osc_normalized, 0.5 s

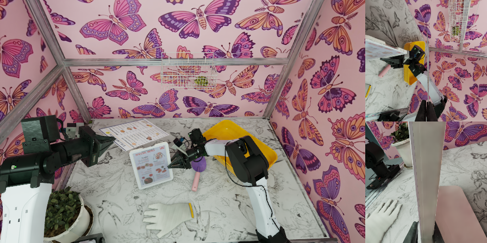R 337 55 94, -34 92 -19, 91 28 -32, 12. L 248 222 396, 66 -62 -43, 33 -28 90, 0. Camera -130 25 852, 70 -4 -71, -4 -100 2

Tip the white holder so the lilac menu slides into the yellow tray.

[-0.002, -0.002, -0.002, -0.011, -0.007, -0.003, 1.00, 0.000, 0.000, 0.000, 0.000, 0.000, 0.000, 1.00]
